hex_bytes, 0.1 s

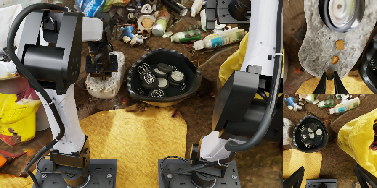R 217 393 522, 1 88 47, 100 -1 1, 92. L -127 660 591, -3 98 18, 100 1 8, 13. Camera 754, 0 79 62, 100 -1 0

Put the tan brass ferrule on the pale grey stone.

8008008008008008000007FC7F180B81E7FE800ECA
